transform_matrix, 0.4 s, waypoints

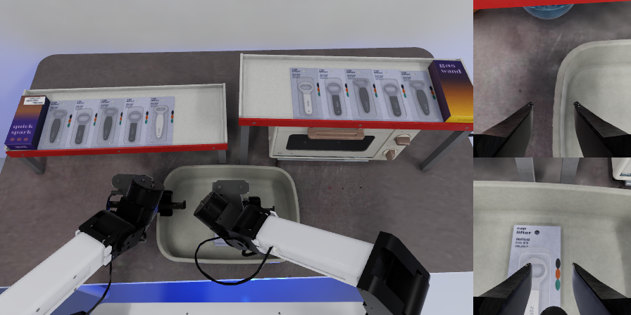R 308 -10 91, 65 0 -76, 1 -100 1, 35. L 316 189 117, 66 -1 -75, -2 -100 -1, 36. Camera 1 -6 873, 48 -1 -88, -1 -100 0
right matrix: 0.757 0.011 0.654 0.308 0.015 -1.000 -0.001 -0.010 0.654 0.011 -0.757 0.091; gripper: 0.035
left matrix: 0.754 -0.025 0.657 0.316 -0.027 -1.000 -0.007 0.189 0.657 -0.012 -0.754 0.117; gripper: 0.036

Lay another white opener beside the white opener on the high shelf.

right matrix: 0.746 -0.011 0.666 0.288 0.000 -1.000 -0.016 0.011 0.666 0.012 -0.746 0.053; gripper: 0.036
left matrix: 0.750 -0.022 0.661 0.294 -0.024 -1.000 -0.007 0.189 0.661 -0.011 -0.750 0.098
